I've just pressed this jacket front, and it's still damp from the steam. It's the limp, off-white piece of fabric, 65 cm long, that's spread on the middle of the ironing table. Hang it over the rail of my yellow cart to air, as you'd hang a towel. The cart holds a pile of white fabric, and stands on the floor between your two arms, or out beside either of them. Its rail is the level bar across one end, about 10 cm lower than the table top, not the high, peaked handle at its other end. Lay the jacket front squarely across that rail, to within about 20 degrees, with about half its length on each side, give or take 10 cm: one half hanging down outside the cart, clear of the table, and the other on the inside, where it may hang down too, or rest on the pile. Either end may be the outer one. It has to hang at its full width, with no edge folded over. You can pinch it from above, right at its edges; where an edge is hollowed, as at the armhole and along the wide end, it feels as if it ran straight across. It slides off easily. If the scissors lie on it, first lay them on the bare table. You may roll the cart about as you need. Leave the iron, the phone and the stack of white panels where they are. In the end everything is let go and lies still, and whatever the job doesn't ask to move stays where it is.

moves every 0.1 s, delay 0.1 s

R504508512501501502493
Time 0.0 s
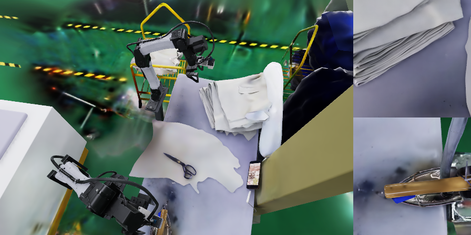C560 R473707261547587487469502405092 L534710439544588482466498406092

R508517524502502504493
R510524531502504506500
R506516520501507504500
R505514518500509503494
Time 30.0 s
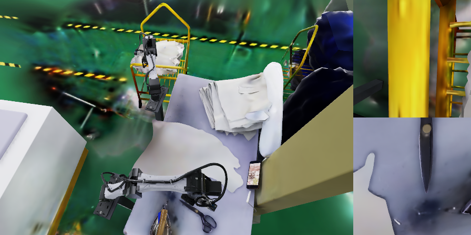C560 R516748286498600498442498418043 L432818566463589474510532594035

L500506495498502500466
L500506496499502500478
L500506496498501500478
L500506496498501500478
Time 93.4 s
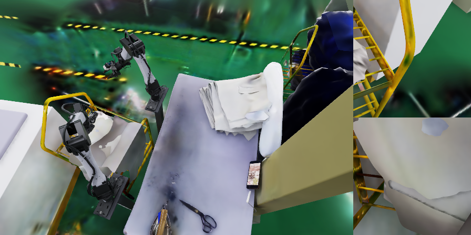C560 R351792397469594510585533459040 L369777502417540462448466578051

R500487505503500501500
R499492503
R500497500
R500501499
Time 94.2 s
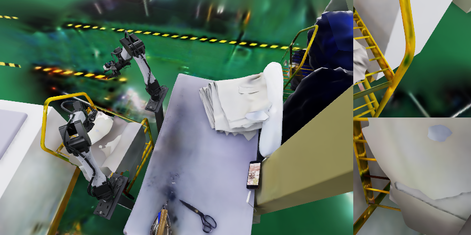C560 R351789398468594513585535460040 L369777502417540462448466578051

hold
hold
hold
hold
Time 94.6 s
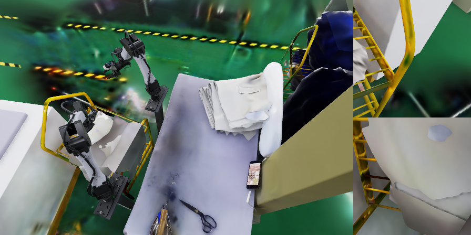C560 R351789398468594513585535460040 L369777502417540462448466578051

hold
hold
hold
hold
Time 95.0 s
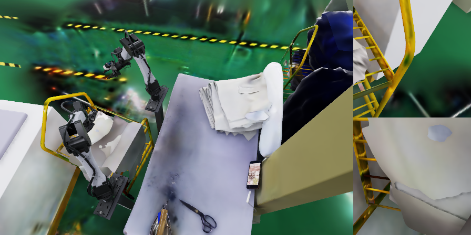C560 R351789398468594513585535460040 L369777502417540462448466578051

hold
hold
hold
hold
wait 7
done
